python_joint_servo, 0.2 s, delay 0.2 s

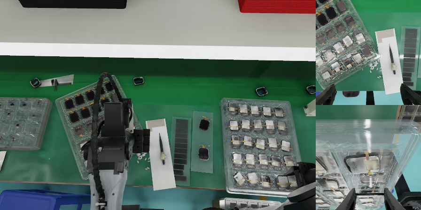R joints -63 107 71 -69 -8 27, 143 -380 43, 0 30 -95, -100 2 0, 42. L joints 3 62 64 -68 1 3, 239 164 202, 41 0 -91, -1 -100 0, 93. Camera 41 58 836, 44 3 -90, 3 -100 -2
right.servo_j([-1.096, 1.870, 1.233, -1.206, -0.141, 0.475])
right.gripper.move(0.042)
left.servo_j([0.056, 1.090, 1.125, -1.186, 0.024, 0.056])
left.gripper.move(0.093)

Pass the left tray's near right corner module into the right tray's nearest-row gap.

right.servo_j([-1.088, 1.889, 1.189, -1.143, -0.144, 0.484])
right.gripper.move(0.038)
